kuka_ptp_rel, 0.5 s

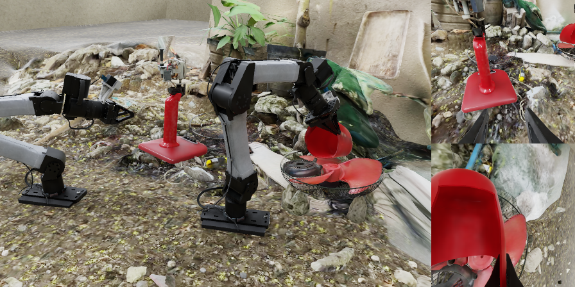R joints -41 79 73 -52 26 -27, 209 -578 222, 7 -65 -76, -40 -72 57, 4. L joints -60 30 31 -19 -17 -6, 174 98 246, 71 -64 -30, -67 -74 0, 46. Camera -841 -418 622, 89 19 -41, 21 -98 0

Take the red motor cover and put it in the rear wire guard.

R: PTP_REL {A1 -0.27, A2 -0.30, A3 -3.11, A4 2.86, A5 -0.31, A6 -0.20}
R: GRIP(0.0)
L: PTP_REL {A1 1.11, A2 -2.04, A3 1.34, A4 -4.27, A5 1.13, A6 0.28}
L: GRIP(46.1)
